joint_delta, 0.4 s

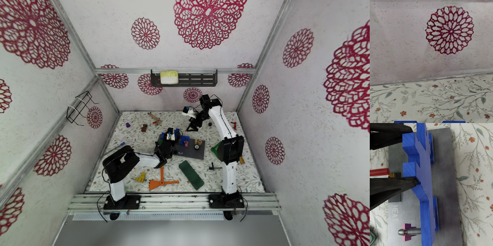R joints 14 120 126 -82 -38 -54, 403 -97 235, 5 62 -78, 96 -24 -13, 86. L joints -49 109 49 62 -40 0, 395 5 189, 98 -18 0, -18 -98 0, 50. Camera -118 -61 887, 64 -1 -77, -1 -100 0

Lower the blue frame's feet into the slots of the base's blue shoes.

L498508496509497501457
